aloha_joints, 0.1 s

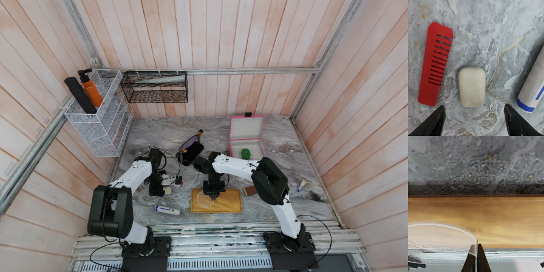R joints 52 125 94 -71 -15 52, 189 9 38, -35 1 -94, -3 -100 1, 3. L joints -6 87 52 -54 5 82, 240 262 56, 0 -9 -100, -100 -3 1, 69. Camera -115 59 895, 63 -1 -78, -3 -100 -1
[-0.111, 1.511, 0.902, -0.946, 0.092, 1.431, 0.75, 0.902, 2.183, 1.644, -1.243, -0.270, 0.911, 0.03]

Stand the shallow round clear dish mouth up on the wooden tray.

[-0.119, 1.562, 0.851, -0.840, 0.092, 1.445, 0.74, 0.901, 2.199, 1.627, -1.201, -0.270, 0.908, 0.00]
